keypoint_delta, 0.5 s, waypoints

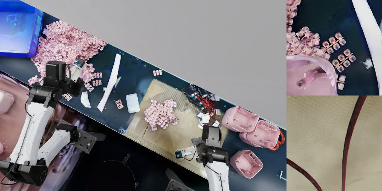R 254 950 -43, 7 100 6, -20 -4 98, 53. L -276 850 248, 21 87 45, 85 7 -53, 3. Camera 1014, 0 98 21, 100 0 0

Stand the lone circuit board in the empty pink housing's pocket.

R525475508448502507476498501 L561506464489500504496501498
